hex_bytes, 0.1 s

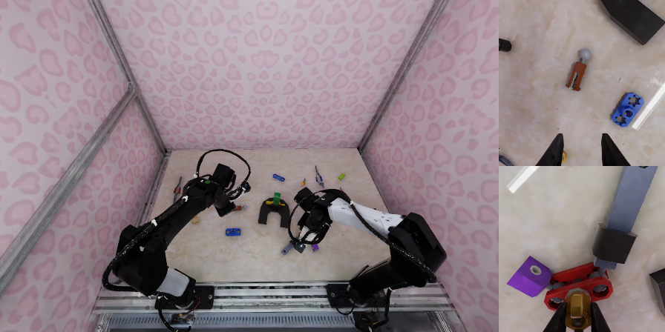R 229 819 344, -2 100 3, -79 -3 61, 21. L -96 734 429, 15 94 32, 49 21 -85, 35. Camera 872, -1 75 66, 100 1 0

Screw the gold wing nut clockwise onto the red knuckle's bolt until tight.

80F7DD828825812871FFF8008008008008008009DF
